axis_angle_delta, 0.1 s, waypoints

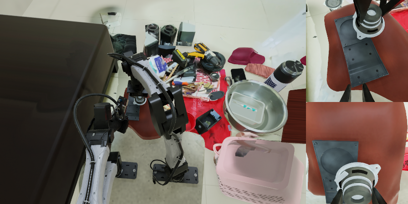R 323 51 198, 1 0 -100, 2 -100 0, 36. L 217 113 189, 66 -22 -72, -32 -95 0, 13. Camera -96 -40 917, 48 3 -88, 7 -100 0

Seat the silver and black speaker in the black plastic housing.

right position: 2.1 3.5 -1.0; rotation: -0.39 0.81 -0.44 1.9; gripper: 3.0
left position: 2.0 -2.4 -2.3; rotation: 0.25 0.92 -0.31 3.4; gripper: 1.3
